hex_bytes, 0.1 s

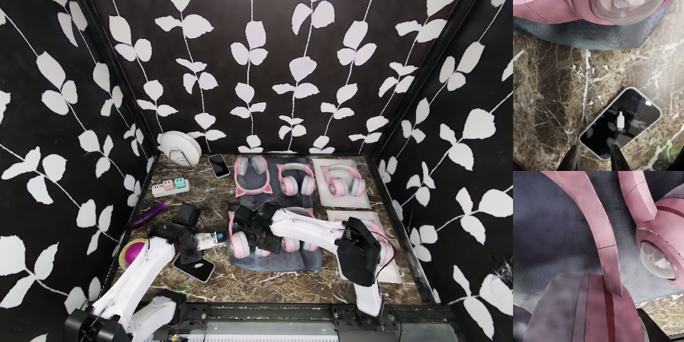R 48 812 321, 7 99 11, 96 -3 -27, 57. L -190 788 298, 10 97 21, 24 18 -95, 30. Camera 897, 1 77 64, 100 -2 0

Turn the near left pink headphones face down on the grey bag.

7FA7FC81C800800800D1B7F580F81C7DC7D17EBAC6
